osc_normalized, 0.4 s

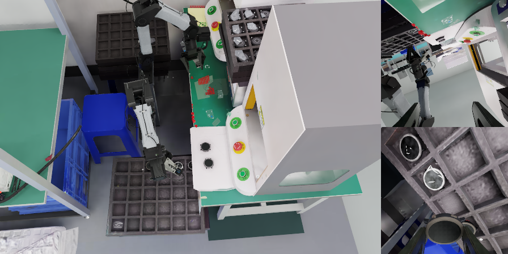R 77 -378 -11, 19 16 -97, -59 -77 -24, 46. L 252 30 149, 9 -96 -28, 93 -2 36, 66. Camera 152 -873 1353, 4 44 -90, 100 -8 0

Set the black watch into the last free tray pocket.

[-0.028, 0.014, -0.140, -0.155, 0.199, -0.134, 0.15, 0.000, 0.000, 0.000, 0.000, 0.000, 0.000, -0.44]
